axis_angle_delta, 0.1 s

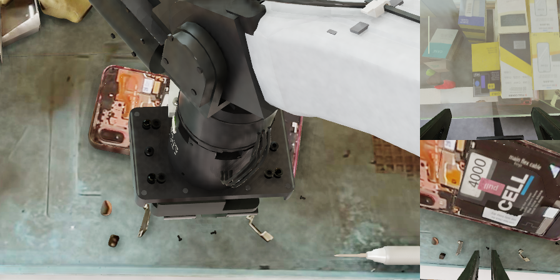R 284 -100 25, 0 1 -100, 4 -100 -1, 16. L 275 347 305, 47 -2 -88, -2 -100 1, 92. Camera 2 -4 700, 44 -15 -89, -7 -99 13

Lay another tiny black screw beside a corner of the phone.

right position: -0.1 -0.1 -1.2; rotation: -0.62 0.78 0.00 1.9; gripper: 1.6
left position: 0.0 0.0 0.0
